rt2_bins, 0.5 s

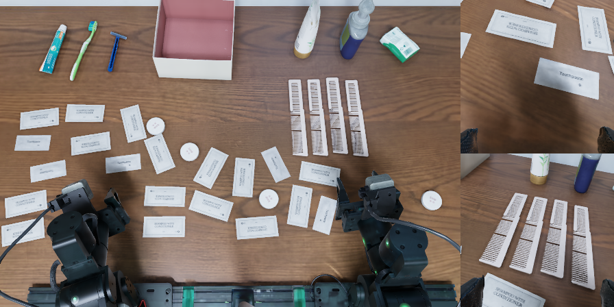R 228 -224 145, 94 12 -32, 16 -98 10, 68. L 202 305 92, 78 19 -59, 34 -93 16, 69. Camera 30 35 891, 32 -1 -95, 0 -100 1

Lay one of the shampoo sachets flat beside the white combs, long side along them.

0 127 179 103 124 165 174 70 147 139 115 127 159 64 69
